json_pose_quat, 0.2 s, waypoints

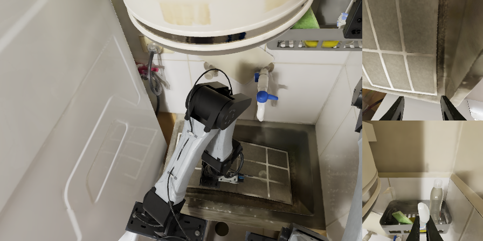R 357 -177 715, 100 9 -1, 9 -100 -1, 10. L 237 111 62, 16 30 -94, -98 -9 -20, 50. Camera -108 -26 969, 51 27 -82, 28 -95 -14
{"right": {"position": [0.357, -0.177, 0.715], "rotation": [0.036, -0.711, -0.029, -0.702], "gripper": 0.010}, "left": {"position": [0.237, 0.111, 0.062], "rotation": [0.168, -0.739, 0.652, 0.037], "gripper": 0.050}}

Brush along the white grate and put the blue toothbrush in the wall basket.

{"right": {"position": [0.380, -0.174, 0.715], "rotation": [0.039, -0.715, -0.022, -0.698], "gripper": 0.000}, "left": {"rotation": [0.167, -0.739, 0.651, 0.038], "gripper": 0.051}}
